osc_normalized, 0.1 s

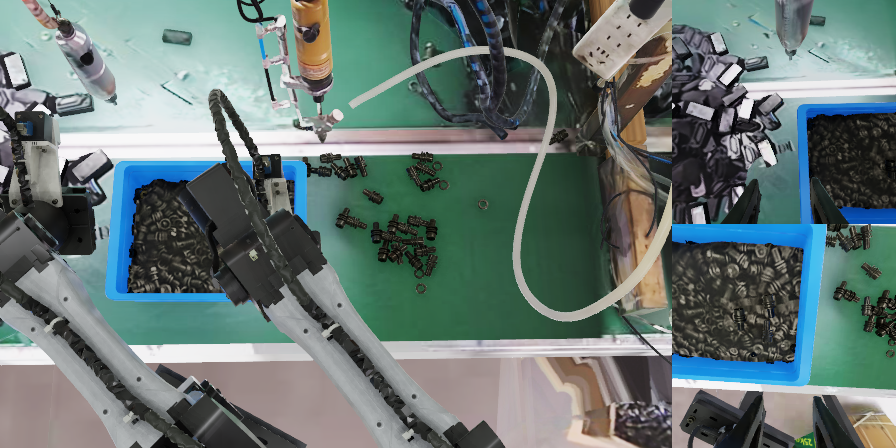R 198 193 147, 21 11 -97, 53 -85 2, 36. L 146 429 184, 51 27 -82, 47 -88 0, 38. Camera 31 32 1070, 25 13 -96, 47 -88 0

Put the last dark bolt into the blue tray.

[0.000, 0.002, 0.004, 0.000, 0.000, 0.000, 0.23, 0.000, 0.000, 0.000, 0.000, 0.000, 0.000, 0.17]
